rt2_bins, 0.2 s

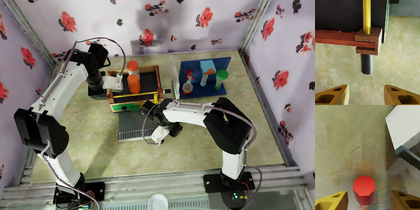R 253 -100 27, 23 -25 -94, 74 68 0, 38. L 368 202 181, 21 6 -98, -98 -5 -21, 32. Camera -117 -19 841, 52 -2 -85, -7 -100 -2

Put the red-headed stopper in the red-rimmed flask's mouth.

0 128 128 127 128 128 127 149 128 128 128 128 128 128 164
